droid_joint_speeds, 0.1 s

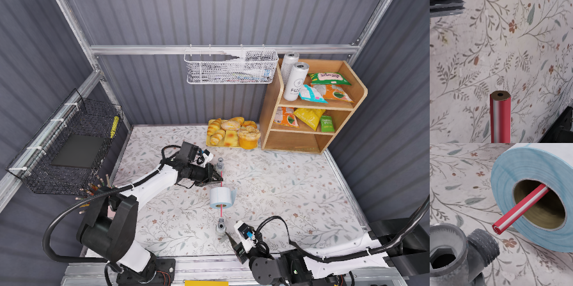R joints 95 74 19 25 53 24, 104 -7 111, 75 59 -31, 63 -78 2, 49. L joints -25 94 60 -23 47 -36, 291 35 131, 3 -81 -58, -7 -58 81, 7. Camera -60 57 791, 64 -1 -77, -2 -100 -1

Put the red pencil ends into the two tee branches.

[0.00, 0.00, 0.00, 0.00, 0.00, 0.00, 0.45, -0.05, -0.06, -0.14, 0.14, -0.03, -0.06, 1.00]
